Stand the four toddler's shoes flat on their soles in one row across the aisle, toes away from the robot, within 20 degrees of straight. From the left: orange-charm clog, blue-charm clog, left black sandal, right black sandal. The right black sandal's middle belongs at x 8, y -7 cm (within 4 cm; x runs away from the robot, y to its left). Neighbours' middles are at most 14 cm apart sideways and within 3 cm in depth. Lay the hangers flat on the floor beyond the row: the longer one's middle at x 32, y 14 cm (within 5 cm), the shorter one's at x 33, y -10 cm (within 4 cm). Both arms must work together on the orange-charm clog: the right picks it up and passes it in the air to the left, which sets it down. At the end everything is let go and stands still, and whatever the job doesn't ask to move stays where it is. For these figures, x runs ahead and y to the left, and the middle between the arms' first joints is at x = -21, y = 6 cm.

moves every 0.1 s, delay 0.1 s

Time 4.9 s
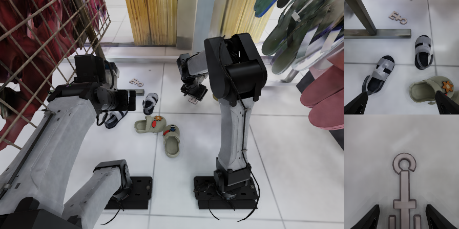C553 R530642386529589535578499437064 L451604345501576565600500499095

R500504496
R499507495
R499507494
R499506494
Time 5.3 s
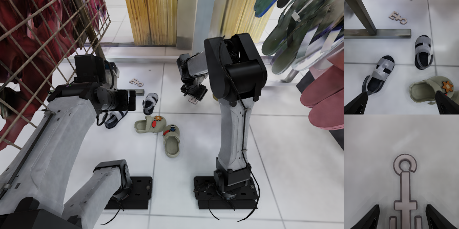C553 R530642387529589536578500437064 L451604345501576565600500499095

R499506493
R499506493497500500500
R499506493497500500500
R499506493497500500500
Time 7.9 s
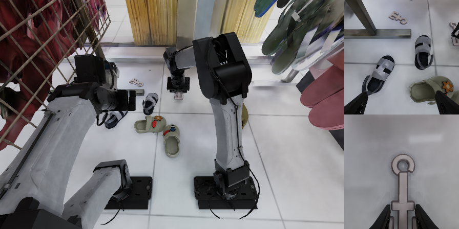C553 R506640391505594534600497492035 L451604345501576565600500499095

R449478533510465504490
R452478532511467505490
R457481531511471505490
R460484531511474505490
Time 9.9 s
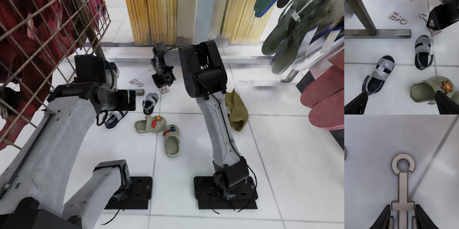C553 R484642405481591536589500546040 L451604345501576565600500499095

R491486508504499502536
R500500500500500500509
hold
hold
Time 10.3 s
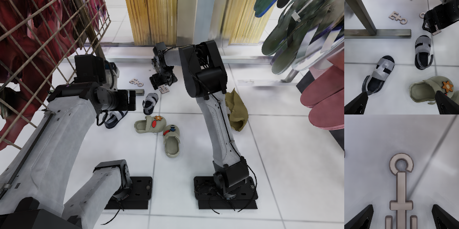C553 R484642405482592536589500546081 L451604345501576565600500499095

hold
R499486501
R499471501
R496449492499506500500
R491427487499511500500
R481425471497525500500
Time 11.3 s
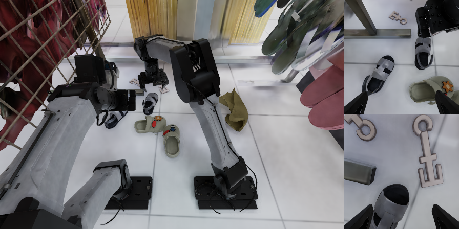C553 R475631384497598518598500518081 L451604345501576565600500499095

R495484470499540500500
R499482492504527502500
R502481505507518502500
R501477512508511503500
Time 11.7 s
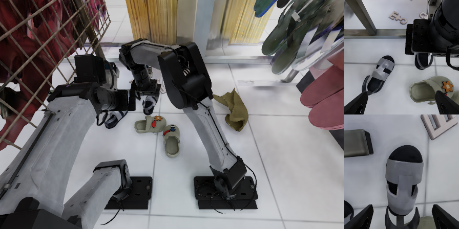C553 R472632370506599508599495487081 L451604345501576565600500499095

R500477514509507503500
R499477514509504504500
R498477514509503504500
R497477513509502504500
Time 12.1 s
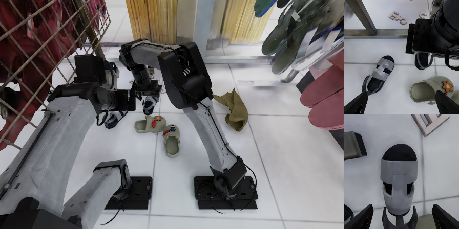C553 R472632370508599508598494481081 L451604345501576565600500499095

R497479512508501504500
R497483510506501503500
R498491507503500502500
R499498504
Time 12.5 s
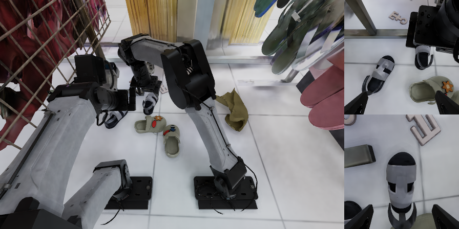C553 R472626373505599515598498479081 L451604345501576565600500499095

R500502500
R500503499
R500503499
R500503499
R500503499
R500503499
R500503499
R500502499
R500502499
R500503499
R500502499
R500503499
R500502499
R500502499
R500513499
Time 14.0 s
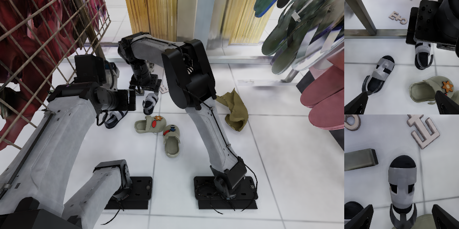C553 R472626374505599516598499479081 L451604345501576565600500499095

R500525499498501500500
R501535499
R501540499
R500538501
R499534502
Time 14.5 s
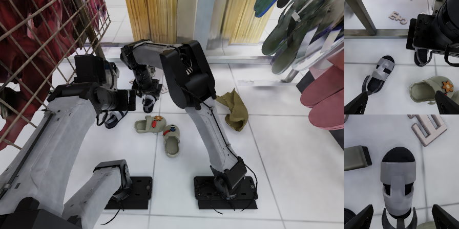C553 R472633373505599514598498479081 L451604345501576565600500499095

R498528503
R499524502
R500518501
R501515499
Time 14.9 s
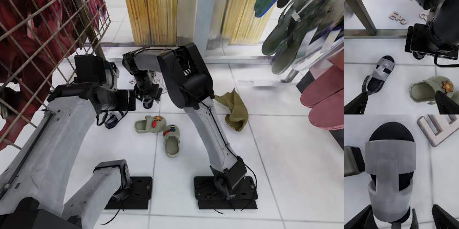C553 R472639374504599515598499479081 L451604345501576565600500499095

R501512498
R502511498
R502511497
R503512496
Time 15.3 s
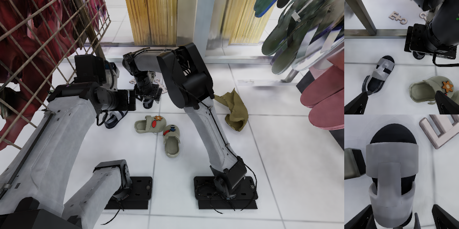C553 R471640375504599516598500479081 L451604345501576565600500499095

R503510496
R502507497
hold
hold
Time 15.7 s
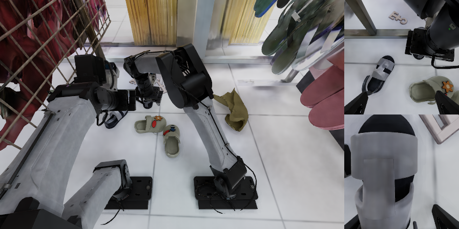C553 R472643374505599514598498479081 L451604345501576565600500499095

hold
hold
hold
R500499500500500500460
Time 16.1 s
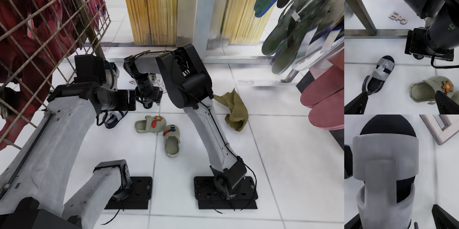C553 R472643374505599514598498479081 L451604345501576565600500499095

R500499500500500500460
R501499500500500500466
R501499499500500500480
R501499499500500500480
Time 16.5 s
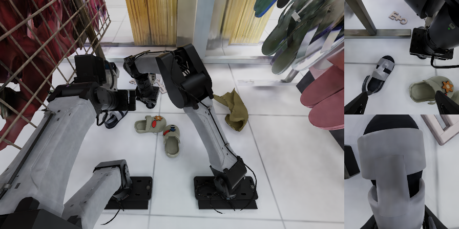C553 R472643374504599514598499479049 L451604345501576565600500499095

R501499499500500500480
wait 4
R502485499
R503471499
R517454493499498499490
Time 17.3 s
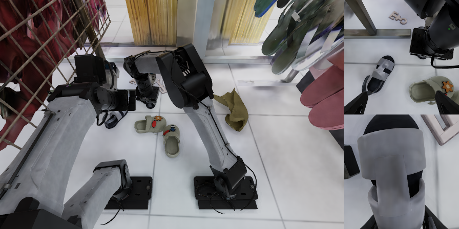C553 R472642374504599514598499479049 L451604345501576565600500499095

R530436489500497500490
R547439485503494502490
R561452479504492503490
R568473475503490502490
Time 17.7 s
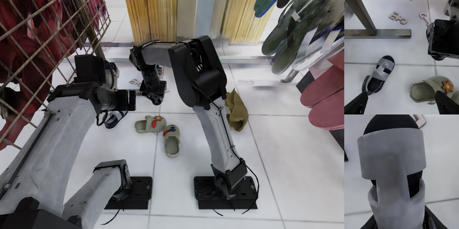C553 R484631369506599511598496480049 L451604345501576565600500499095

R564486480504489503490
R559491484505488504490
R557490486506487504490
R553490489507486505490
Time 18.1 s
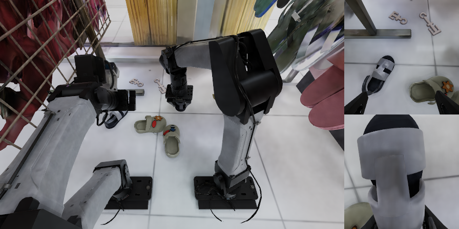C553 R510629356507599508599495485049 L451604345501576565600500499095

R550493491508486504490
R538506495507487504490
R528517499507487503490
R513524506506489503490
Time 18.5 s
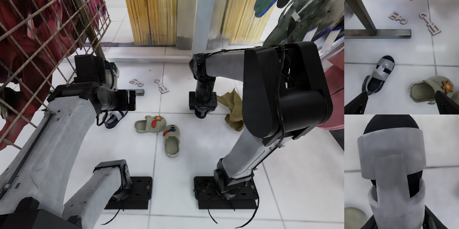C553 R530631348504600508599496491049 L451604345501576565600500499095

R504524512507491503490
R496517518509493503490
R494515519508495503490
R494508518507497502490
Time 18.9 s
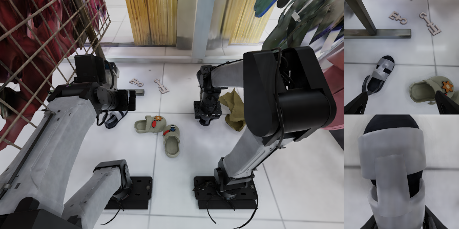C553 R533640346503600509600497497049 L451604345501576565600500499095

R494501517506498502490
R494498516506498502490
R495497513504498502490
R495497511503498501490
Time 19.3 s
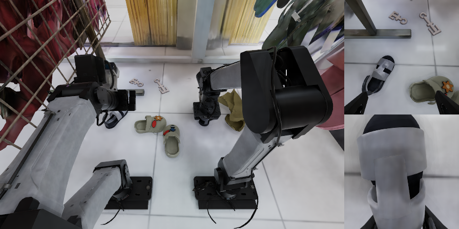C553 R533642347502599511600498498049 L451604345501576565600500499095

R495497509503498501490
R496497509503499501490
R497496509503499501490
R498496508
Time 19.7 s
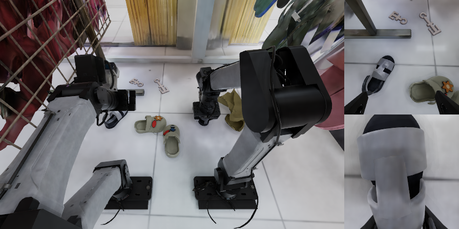C553 R532642348502599512600498499049 L451604345501576565600500499095

R498496506
R499498503
hold
hold
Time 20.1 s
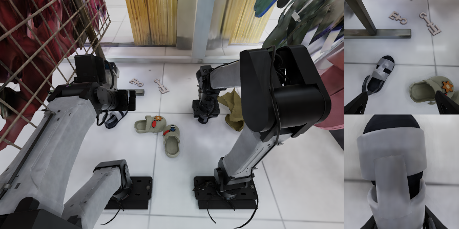C553 R532641350501599514600499499049 L451604345501576565600500499095

hold
R500494491500503500490
R501488482500505500490
R501492474500507500490
R501499467499508500490
R501509469497508499490
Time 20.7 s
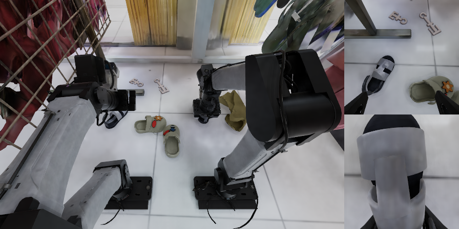C553 R532639348501599517600500496049 L451604345501576565600500499095

R502512474497507499490
R502508484498506499490
R502502492501504499490
R501499497502503499490
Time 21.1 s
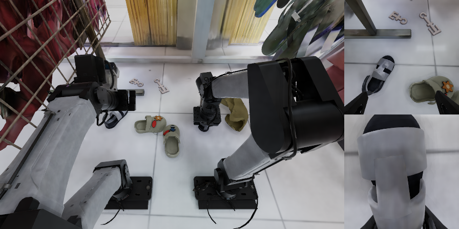C553 R532642340501599512600500491049 L451604345501576565600500499095

R501499497
R502500495
R502500495
R502500496
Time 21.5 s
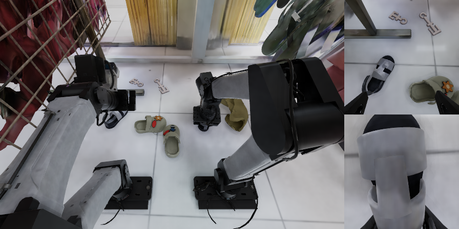C553 R532642340501599513599500490049 L451604345501576565600500499095

R502500498
R501500498
R501500499
hold
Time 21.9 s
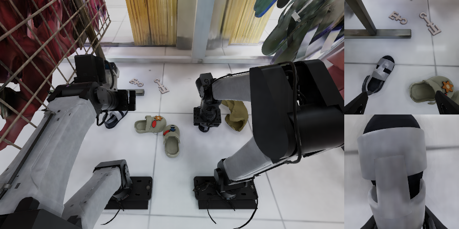C553 R532642340502599514599499489049 L451604345501576565600500499095

hold
hold
R500500500500500500532
R500500500500500500532
R500500500500500500524
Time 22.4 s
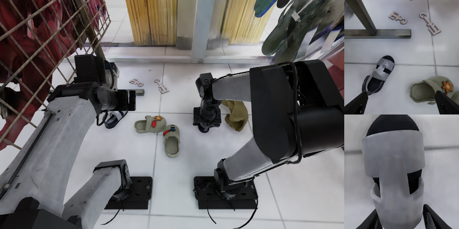C553 R532641340503599514599499489067 L451604345501576565600500499095

hold
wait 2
R500487499
R500473499
R494451495500499500500
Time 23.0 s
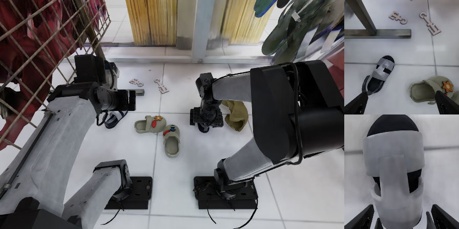C553 R532640339503599514599499489079 L451604345501576565600500499095

R489436491
R473445473498496500500
R462462454495496499500
R454485440492495498500
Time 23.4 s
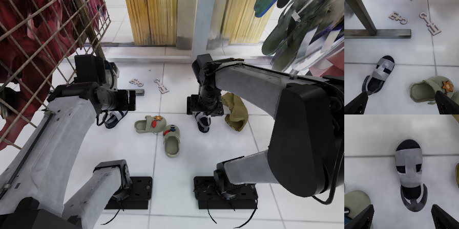C553 R525622339500598521600501494079 L451604345501576565600500499095

R453495440492498498500
R454501447495500498500
R455504451497502498500
R467511464499504498500
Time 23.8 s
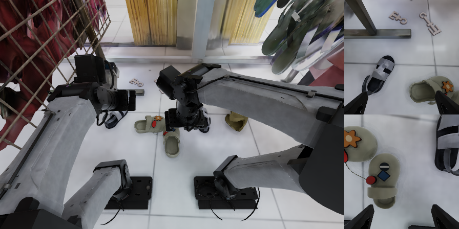C553 R506619320498599516600501508079 L451604345501576565600500499095

R478518476499506498500
R491515490499508498500
R498511498500507498500
R499505501501505498500
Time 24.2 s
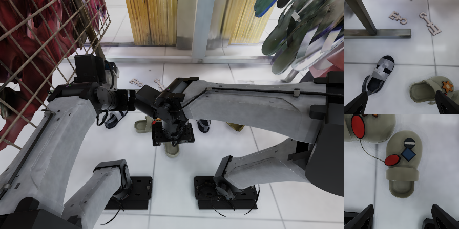C553 R498622311498599515600501507079 L451604345501576565600500499095

R501504502500503498500
R502504501
R502504501
R502503501
